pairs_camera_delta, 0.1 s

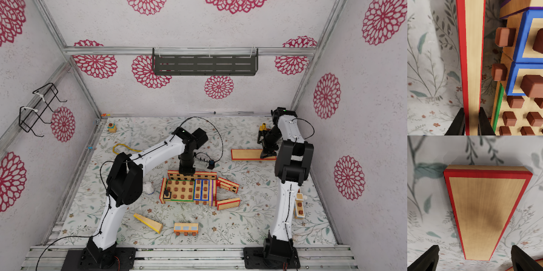R 289 69 1025, -26 58 77, 0 80 -60, 86. L -67 166 928, 1 63 78, -5 78 -63, 16. Camera 890, -1 -63 -77

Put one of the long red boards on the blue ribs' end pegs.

R: position x=+5 y=+6 z=-3 rotation rx=-2.1 ry=+1.0 rz=-0.2 grip=+1 | L: rotation rx=-0.1 ry=+0.0 rz=+0.0 grip=-16
